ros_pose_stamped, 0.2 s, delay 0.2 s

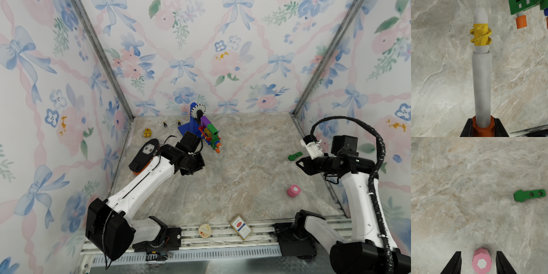R 229 -327 216, 55 14 -82, 25 -97 0, 33. L 246 125 184, 31 -33 -89, 20 -90 40, 18. Camera -123 113 859, 62 -3 -78, -5 -100 1
right_pose: {position: {x: 0.2285, y: -0.3267, z: 0.2157}, orientation: {x: -0.946, y: -0.123, z: -0.298, w: 0.038}}
right_gripper: {position: 0.0330}
left_pose: {position: {x: 0.2460, y: 0.1248, z: 0.1837}, orientation: {x: 0.964, y: 0.130, z: 0.136, w: 0.188}}
left_gripper: {position: 0.0181}

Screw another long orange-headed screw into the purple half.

right_pose: {position: {x: 0.2285, y: -0.3266, z: 0.2158}, orientation: {x: -0.946, y: -0.122, z: -0.298, w: 0.038}}
right_gripper: {position: 0.0337}
left_pose: {position: {x: 0.2708, y: 0.0635, z: 0.2102}, orientation: {x: 0.934, y: 0.180, z: 0.141, w: 0.276}}
left_gripper: {position: 0.0000}
